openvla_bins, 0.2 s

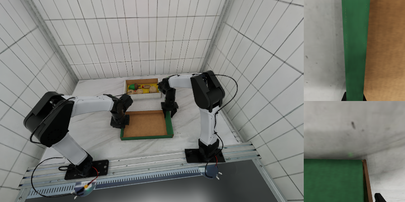R 108 98 774, -1 87 49, 100 -1 5, 40. L -180 163 729, 0 64 77, 100 -4 4, 8. Camera 675, 0 -66 -75

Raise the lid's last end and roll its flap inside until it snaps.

128 128 128 128 128 128 113 128 128 128 128 128 128 0
